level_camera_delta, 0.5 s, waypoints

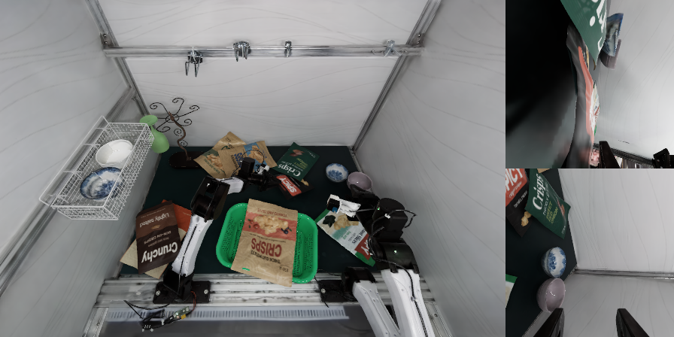R 345 604 393, -6 29 96, 14 -95 29, 41. L 128 828 592, 97 24 0, 23 -96 12, 13. Camera 885, 0 77 64, 100 0 0

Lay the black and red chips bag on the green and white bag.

R500500500500500500499 L497496499501500500492
